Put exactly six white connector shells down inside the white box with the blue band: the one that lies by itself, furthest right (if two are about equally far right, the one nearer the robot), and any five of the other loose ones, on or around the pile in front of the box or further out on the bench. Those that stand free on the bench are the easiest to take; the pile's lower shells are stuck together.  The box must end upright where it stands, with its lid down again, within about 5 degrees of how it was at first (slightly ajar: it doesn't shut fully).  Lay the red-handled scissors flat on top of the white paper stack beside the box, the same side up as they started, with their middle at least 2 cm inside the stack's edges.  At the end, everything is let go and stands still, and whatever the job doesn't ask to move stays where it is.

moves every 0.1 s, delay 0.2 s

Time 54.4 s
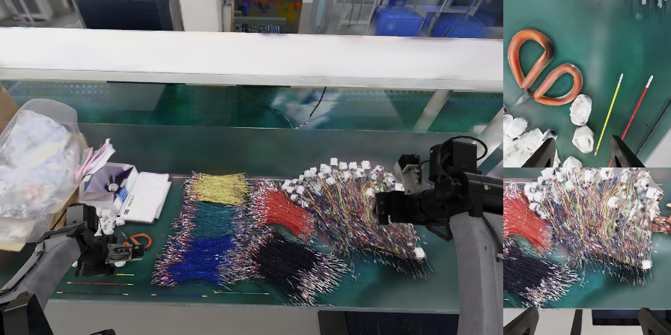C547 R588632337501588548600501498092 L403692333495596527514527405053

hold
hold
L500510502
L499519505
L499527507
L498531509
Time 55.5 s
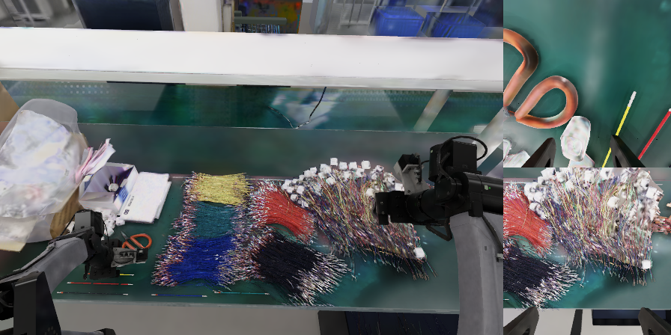C547 R588632337501588548600501498092 L402701335496596527514527405052

L501505500498499500494
L502506499498500500494
L501505499498499500494
L500504499498499500494
L500503499499499500494
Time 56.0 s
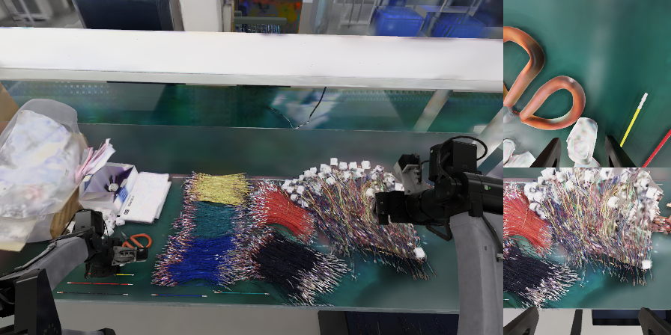C547 R588632337501588548600501498092 L402702336495596528513528405042

L500501500499499500494
L500500500500500500494
L500500500500500500494
L500500500500500501494
L500500500500500500494
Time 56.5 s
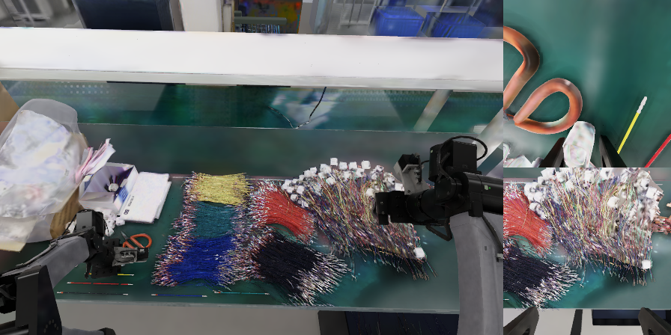C547 R588632337501588548600501498092 L402703336496596527515527405031

L499500500500500500494
L498500500500500501494
L499500500500500500494
L499500500500500500495
L499500499500500500495
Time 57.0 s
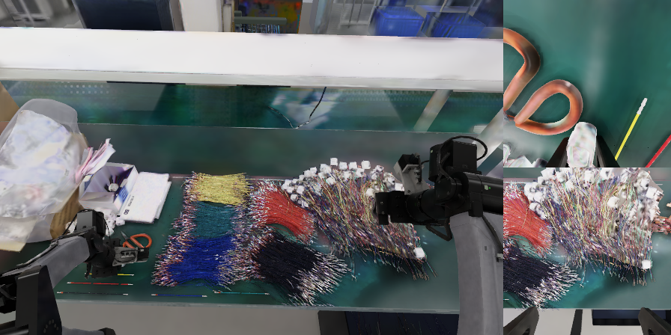C547 R588632337501588548600501498092 L402703336496596527514527405024

L500485496500500500507
L501470492
L510452485500501504500
L518438481500502507507
L526441491498502513500
L527453500494501517500
